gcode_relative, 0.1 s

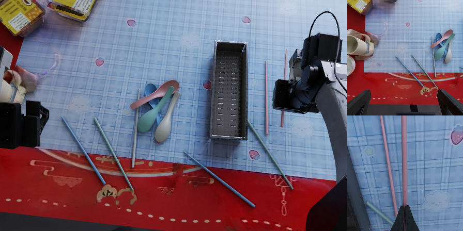R 433 -254 71, 18 -2 -98, -5 -100 1, 4. L 270 279 306, 47 1 -88, 0 -100 -2, 92. Camera 153 -3 754, 30 4 -95, 11 -99 -1

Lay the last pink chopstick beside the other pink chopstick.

T1 G91 G1 X-0.3 Y1.1 Z-13.0 A-0.6 B0.0 C-0.3 S0.0
